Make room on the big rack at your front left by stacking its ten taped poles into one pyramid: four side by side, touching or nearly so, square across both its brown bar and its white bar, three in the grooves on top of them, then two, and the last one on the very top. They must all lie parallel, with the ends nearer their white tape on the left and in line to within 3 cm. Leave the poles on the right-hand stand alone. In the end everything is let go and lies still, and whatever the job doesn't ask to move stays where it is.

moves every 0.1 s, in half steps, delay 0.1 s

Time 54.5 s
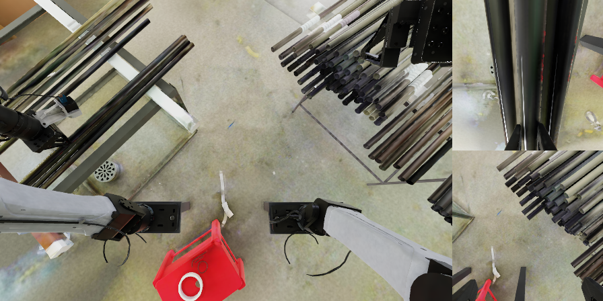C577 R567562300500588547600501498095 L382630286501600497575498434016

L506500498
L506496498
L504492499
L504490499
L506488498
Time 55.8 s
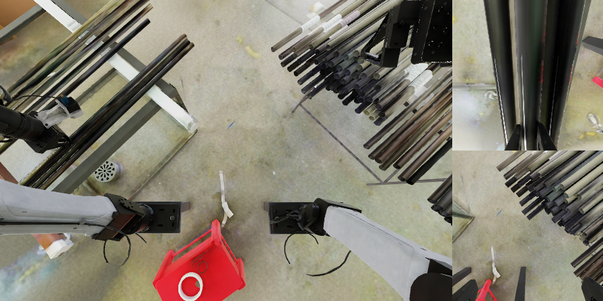C577 R567562300500588547600501498095 L382630286500600499576500435016

L507500496
L505500497
L505500497
L504500495
L505500497
L505500497
L504500495
L504500495
L504500495
L505500497
L505500497
L505500497
L503500498
L503500498
L505506497
L505512497
L505516497
L500514500
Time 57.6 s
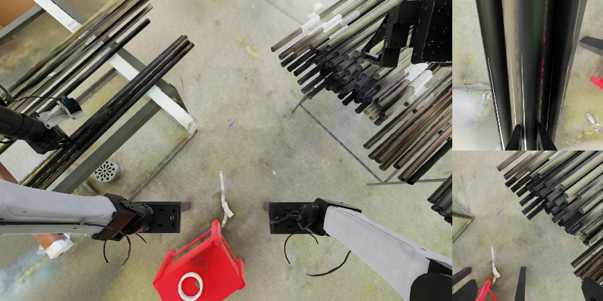C577 R567562300500588547600501498095 L383631286501600498576498435016

L497514502
L497518502
L498516501
L500516500
L500516500
L500516500
L500516500
L500516500
L502514499
L502514499
L502516499
L502516499498502497490
L502514499
L502514499
L500514500
L500514500
L500514500
L500514500
L500514500
L500514500
L500516500
L498516501
L498516501
L500514500
L500514500
L500516500
L498514501
L498516501
L498514501
L498516501
L498516501499502498514
L498516501499502498510
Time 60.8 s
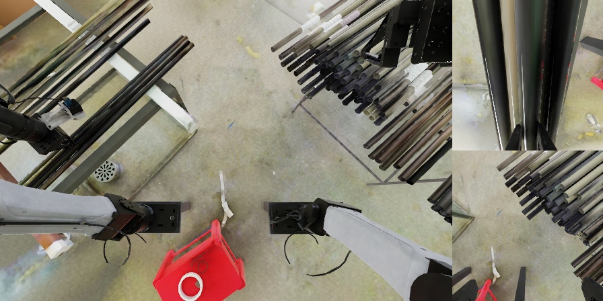C577 R567562300500588547600501498095 L383632286500600499576499435016

L500516500499502498508
L502512499
L502512499
L502510499
L502510499
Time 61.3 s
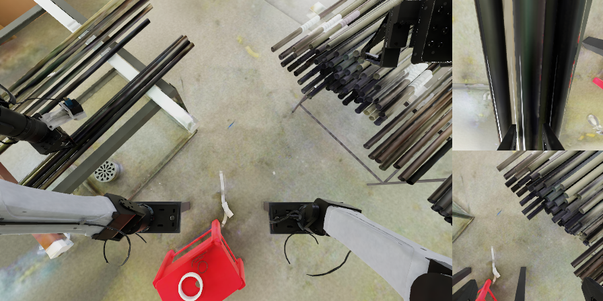C577 R567562300500588547600501498095 L383632286499600500576500435025

L502488499498502497511
L502466499497502495511
L502440499498502497506
L498418501
L493424504510502510500
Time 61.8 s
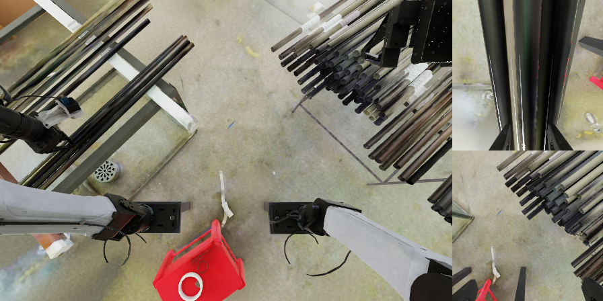C577 R567562300500588547600501498095 L383629286501600499576499435036

L490436507519500521500
L467456520522500526500
L443472534524500528500
L428482544521500524500
L417490552519500521500
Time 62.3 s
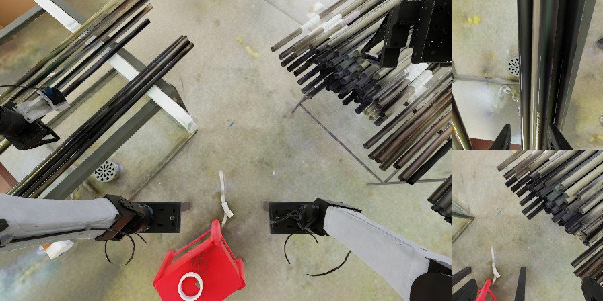C577 R567562300500588547600501498095 L380618289488599510575515436036

L407492556517500518500
L399494561515502519500
L399498561514502517500
L403504561513502515500
L405508560512502514500
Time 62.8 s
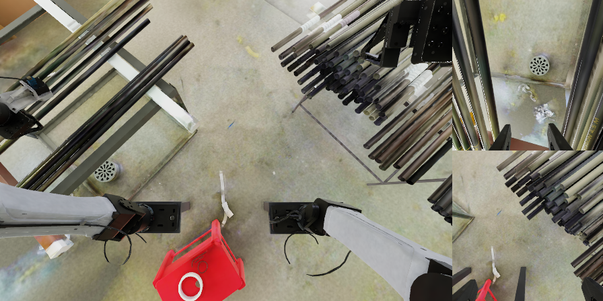C577 R567562300500588547600501498095 L365619298479596517574527438036

L432506542510502510500
L441512535508502509500
L450518529507502507500
L446522531506502505500
L451524528506502505500
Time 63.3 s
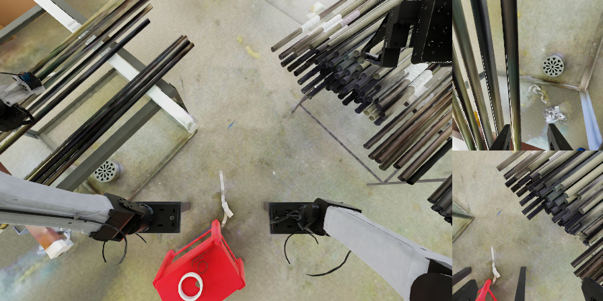C577 R567562300500588547600501498095 L355622304475595520573531439036

L460514523506502505500
L469510519508502504500
L472510516508504504500
L474514515506504505500
L478520515505504504500
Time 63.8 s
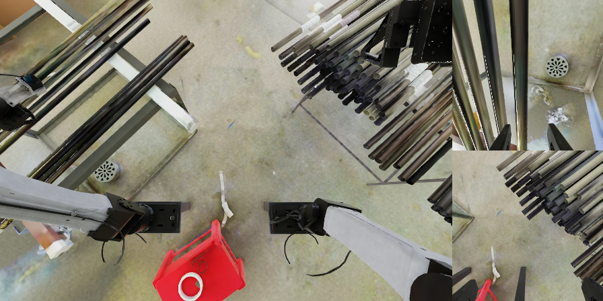C577 R567562300500588547600501498095 L352626306474594520573533440036

L482524512
L485528510
L488526508
L491522504
L492518503
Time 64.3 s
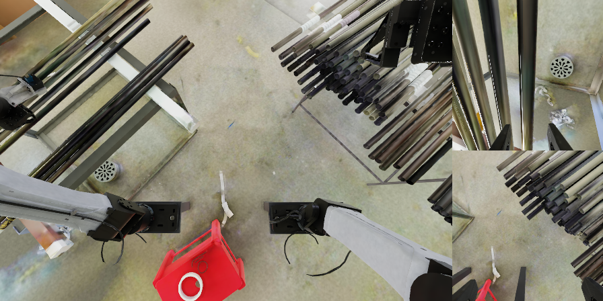C577 R567562300500588547600501498095 L350628307473594522572535440036

L492516503
L492516503
L492516503
L495514503
L495510503
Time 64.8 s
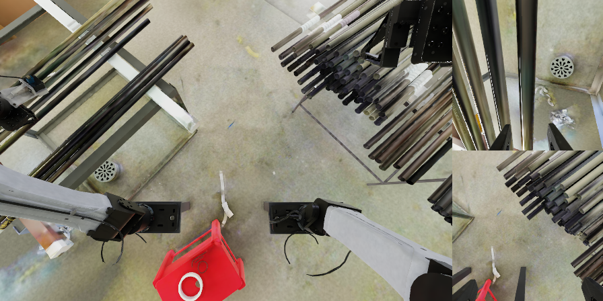C577 R567562300500588547600501498095 L349629307473594521571535439036

L495508503
L495508503
L498508504
L497508502
L497508502
L497508502
L498508504
L497508502
L497508502
L497508502
L498508504
L498508504
L498506504
L498506504
L498506504
L498506504
L498506504
L499504503
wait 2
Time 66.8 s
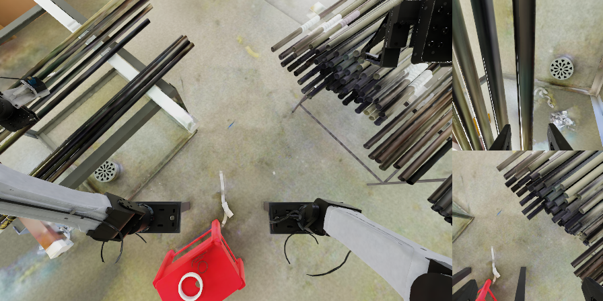C577 R567562300500588547600501498095 L349630307473594522571535439036

hold
L492514506
L483532511
L483540514
L481538515
L481514515
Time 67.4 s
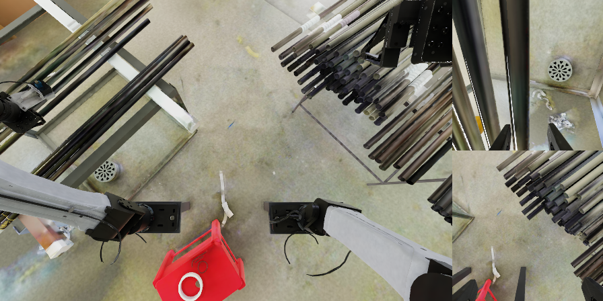C577 R567562300500588547600501498095 L348637308475594521572533439036

L485504513
L488494511504500502464
L488490511504500502464
L493494504501498502483
L495494503500498500483
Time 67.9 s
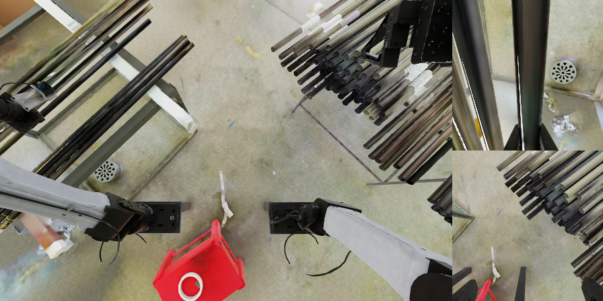C577 R567562300500588547600501498095 L347638309474594523571534439017

L495494503501498502483
L495472503
L495450503
L495424503
L493402504
L517390489495498496490
L541382472488498486490
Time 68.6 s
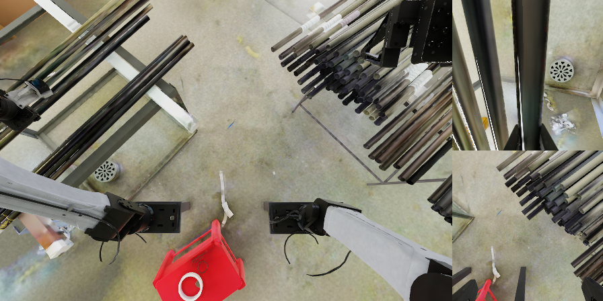C577 R567562300500588547600501498095 L347632309476595521572532438017

L567402457483498482490
L584428446482500481490
L594454439482498481490
L597472437483498482490
L597478439484498484490
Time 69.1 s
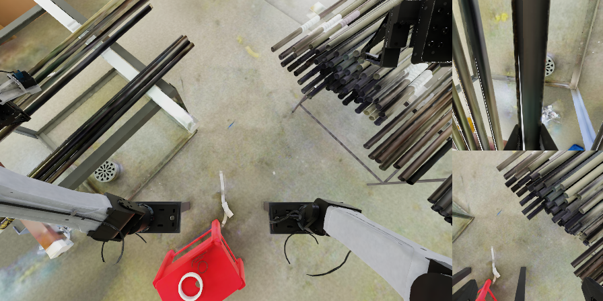C577 R567562300500588547600501498095 L357622302486598513574520436017

L590478444485498486490
L587478446485498488490
L587482446486498490490
L584486446486498490490
L573490451487498492490
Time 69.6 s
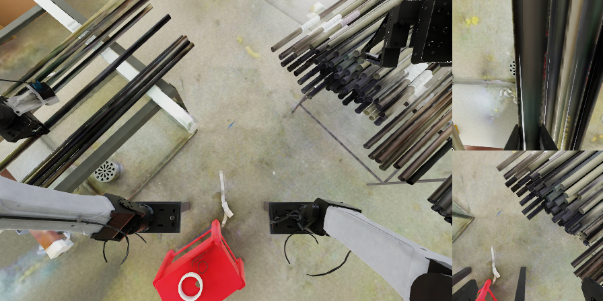C577 R567562300500588547600501498095 L373622292496600505575507434017

L557492459489496495490
L549496465491496497490
L540496470493498497490
L530492477494498499490
L520492484
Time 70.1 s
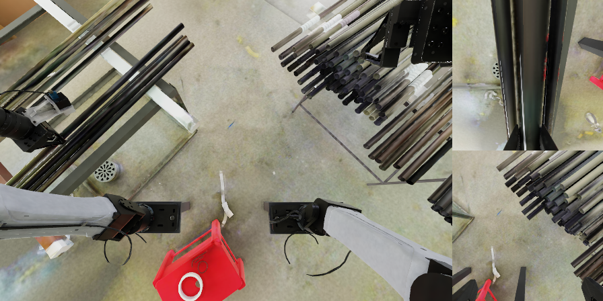C577 R567562300500588547600501498095 L383624285502600500576499435017

L517496489
L515498490
L513500491
L510498493
L509498496498498504490
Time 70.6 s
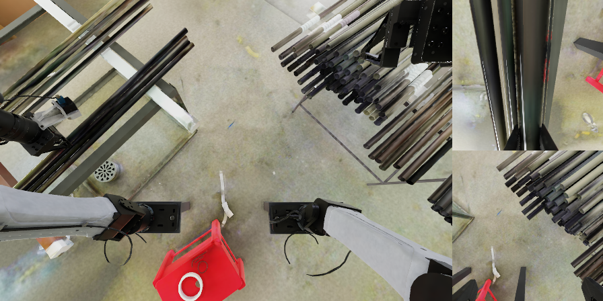C577 R567562300500588547600501498095 L385627284503600499576497435017

L508492497
L505488497
L505488494
L505488494
L505488494
L507488493
L507488493
L507488493
L507488493
L507488493
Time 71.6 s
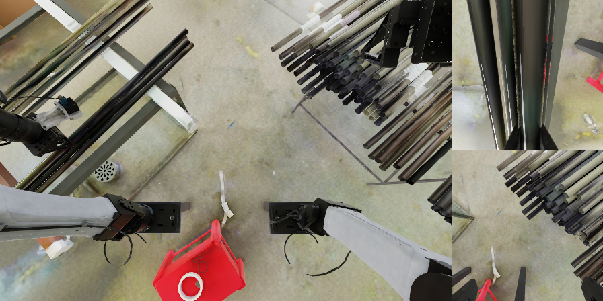C577 R567562300500588547600501498095 L386628284502600499576498435017

L505488494
L504490492
L503496493
L503498493
L503498493
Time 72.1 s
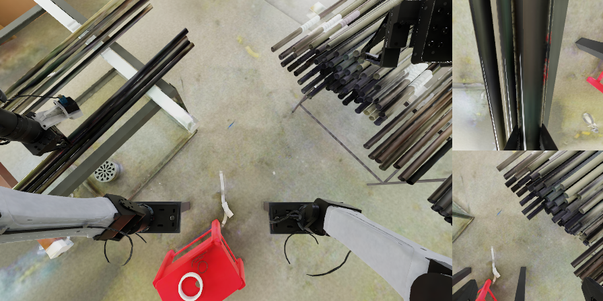C577 R567562300500588547600501498095 L386626284501600499576499435017

L503498493
L503498493
L503498493
L502498496
hold
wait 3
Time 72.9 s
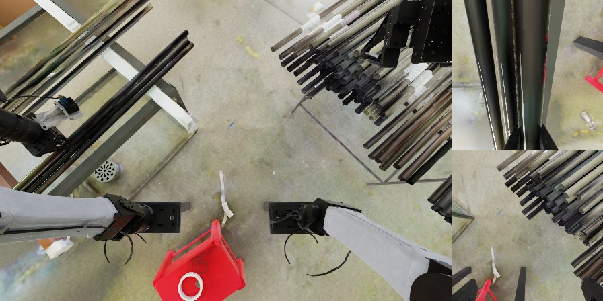C577 R567562300500588547600501498095 L386626283501600498576498435017

L500506500
L500512500
L500518500500502500490
L498516504
L495516506
L493516507
L495516506
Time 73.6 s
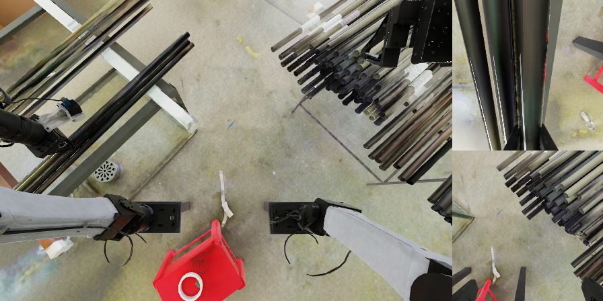C577 R567562300500588547600501498095 L387628282502600498576497435017

L495514506
L496512505
L498512504
L498512504
L497512502
L497512502
L497512502
L497512502
L497510502
L497510502
L497510502
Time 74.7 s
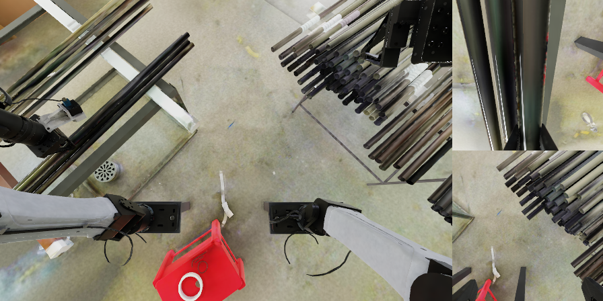C577 R567562300500588547600501498095 L387628283501600498576498435017

L497510502
L497510502
L498510501
L498510501
L498510501
L498508501
L498508501
L500508500
L500508500
L500508500
L500508500
L500508500
L500506500
L500504500
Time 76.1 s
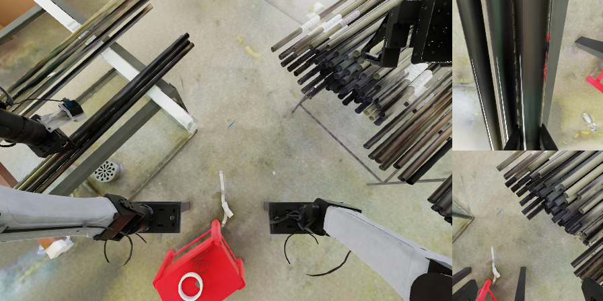C577 R567562300500588547600501498095 L386629283501600498576498435017

hold
L500500500500502500514
L500500500500502500508
L500500500500502500507
hold
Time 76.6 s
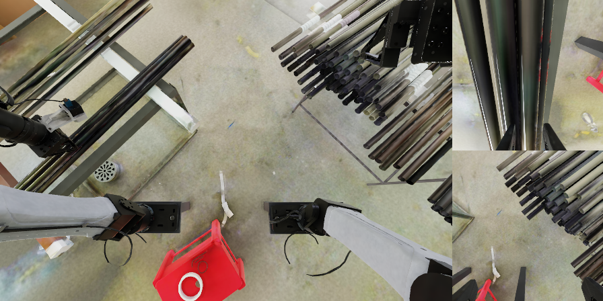C577 R567562300500588547600501498095 L386630283501600498576498435026

hold
hold
hold
L500478500500500500510
L500456500500500500510
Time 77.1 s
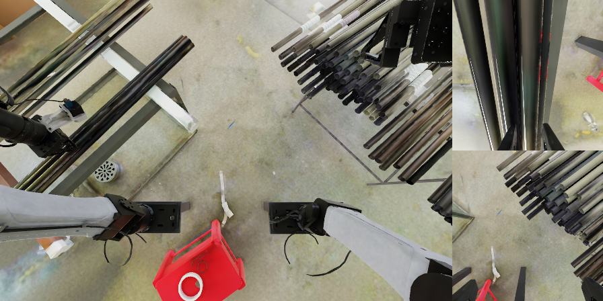C577 R567562300500588547600501498095 L386630283501600498576498435027

L500432500500500500506
L498410504
L491424511515498514500
L487446513522498526500
L471468532524498528500
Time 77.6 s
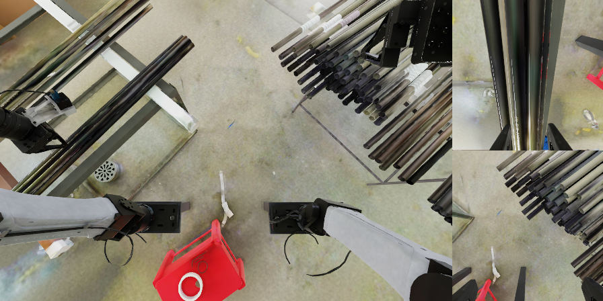C577 R567562300500588547600501498095 L385619284497600502576503435035

L451482555524496528500
L434486574524496525500
L425486582523494523500
L420484586522494521500
L418482589519494521500
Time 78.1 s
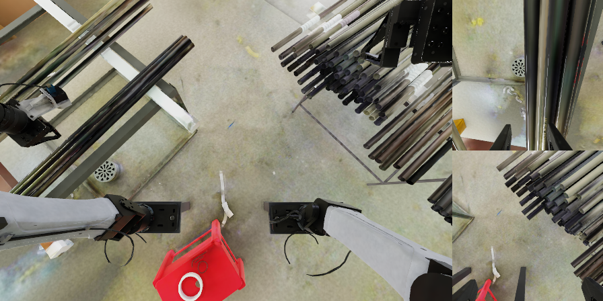C577 R567562300500588547600501498095 L379620292487599510574517435035

L438482566516494516500
L440484565513494513500
L438484566512494511500
L427486578513494513500
L447488560512494511500
